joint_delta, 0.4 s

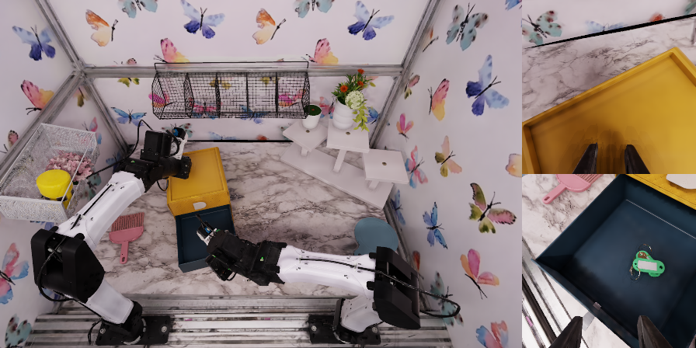R joints 72 85 60 -23 13 14, 168 64 170, 43 56 -71, 78 -62 -2, 45. L joints -16 94 84 -34 0 0, 448 186 237, 70 -18 -69, -25 -97 -1, 21. Camera -117 -62 893, 62 0 -78, 0 -100 0

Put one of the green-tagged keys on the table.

R390589662353282228501 L503509484470503501499
